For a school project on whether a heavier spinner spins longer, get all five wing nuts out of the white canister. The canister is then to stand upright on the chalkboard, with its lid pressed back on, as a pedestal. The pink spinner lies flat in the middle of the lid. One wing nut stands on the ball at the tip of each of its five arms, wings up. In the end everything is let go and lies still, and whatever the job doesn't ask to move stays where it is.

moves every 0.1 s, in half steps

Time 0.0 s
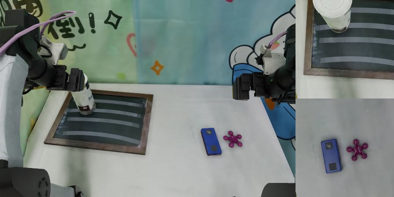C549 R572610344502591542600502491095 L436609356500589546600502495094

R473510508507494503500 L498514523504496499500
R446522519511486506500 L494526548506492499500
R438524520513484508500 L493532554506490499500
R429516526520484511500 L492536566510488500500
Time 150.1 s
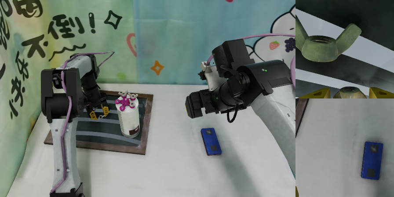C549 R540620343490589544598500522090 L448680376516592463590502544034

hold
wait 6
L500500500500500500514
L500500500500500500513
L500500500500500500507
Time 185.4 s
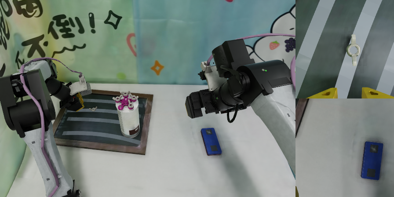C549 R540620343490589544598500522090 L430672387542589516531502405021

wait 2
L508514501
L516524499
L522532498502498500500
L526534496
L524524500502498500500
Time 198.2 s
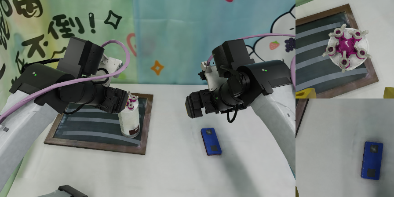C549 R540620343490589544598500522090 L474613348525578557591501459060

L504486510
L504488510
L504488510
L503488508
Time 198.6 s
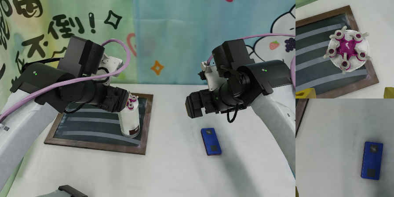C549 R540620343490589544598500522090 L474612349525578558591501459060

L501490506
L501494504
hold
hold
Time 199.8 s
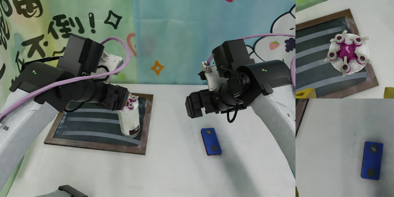C549 R540620343490589544598500522090 L474611349525577559591501459060

hold
hold
hold
hold
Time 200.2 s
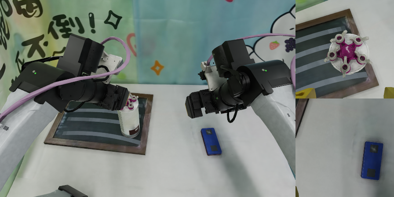C549 R540620343490589544598500522090 L474611349525577559591501459060

done
